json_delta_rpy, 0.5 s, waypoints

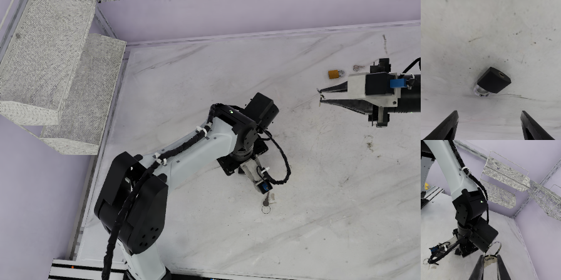R 317 -58 341, 10 98 -16, 90 -2 43, 14. L 324 127 50, 18 14 -97, -59 81 0, 71. Camera 1 2 848, 41 23 -88, 10 -97 -21

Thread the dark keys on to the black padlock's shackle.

{"right": {"position": {"x": 1.1, "y": -0.5, "z": -3.3}, "rotation": {"roll": -0.3, "pitch": 0.6, "yaw": -0.4}, "grip": 0.00}, "left": {"position": {"x": -1.5, "y": 0.8, "z": -0.5}, "rotation": {"roll": 0.2, "pitch": 0.3, "yaw": 0.0}}}
